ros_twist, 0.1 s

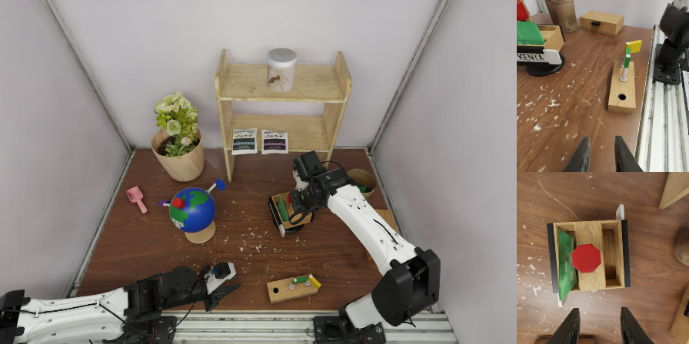R 322 -184 187, 39 5 -92, 23 -97 4, 37. L 101 26 120, 31 -85 -43, -94 -34 -1, 25. Camera -125 -42 883, 64 0 -77, 0 -100 0

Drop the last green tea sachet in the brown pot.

right_twist: {linear: {x: -0.019, y: 0.069, z: -0.026}, angular: {x: 0.09, y: 0.03, z: 0.12}}
right_gripper: {position: 0.038}
left_twist: {linear: {x: 0.000, y: 0.000, z: 0.000}, angular: {x: 0.00, y: 0.00, z: 0.00}}
left_gripper: {position: 0.026}
